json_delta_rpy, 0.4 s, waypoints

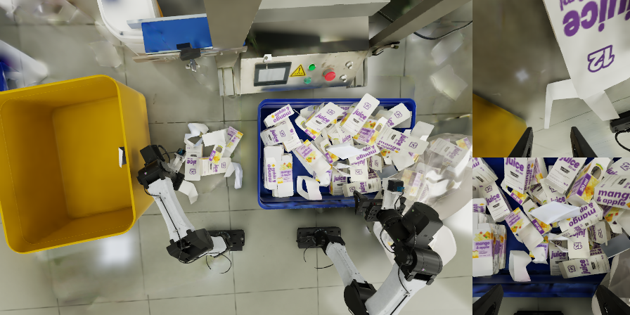R 271 -264 314, 45 1 -89, 1 -100 0, 95. L 282 411 90, -30 -2 -95, -41 -90 15, 39. Camera 476 221 1063, -11 -6 -99, 0 -100 6

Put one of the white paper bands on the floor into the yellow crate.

{"right": {"position": {"x": 0.0, "y": 0.1, "z": 0.1}}, "left": {"position": {"x": -2.8, "y": 0.5, "z": -26.3}, "rotation": {"roll": 0.7, "pitch": -1.2, "yaw": -0.5}, "grip": 0.41}}
